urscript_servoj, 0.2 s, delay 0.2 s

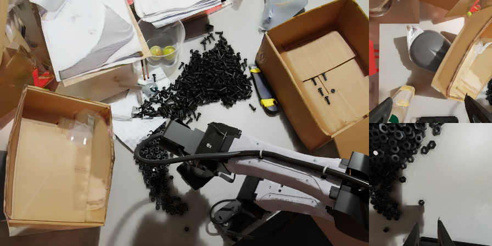R joints 30 58 34 -60 -1 23, 130 -149 64, 8 7 -99, 15 -99 -6, 21. L joints 13 77 97 -86 7 12, 269 274 304, 43 -2 -90, -1 -100 2, 92. Camera -14 -18 932, 29 -19 -94, -55 -84 0
servoj([0.5294, 1.0166, 0.5955, -1.0545, -0.0114, 0.3928]) # right
rq_move(198) # right
servoj([0.2271, 1.3504, 1.6999, -1.4951, 0.1259, 0.2157]) # left
rq_move(0) # left

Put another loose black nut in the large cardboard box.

servoj([0.6339, 1.0476, 0.5266, -0.9488, 0.0189, 0.5257]) # right
rq_move(200) # right
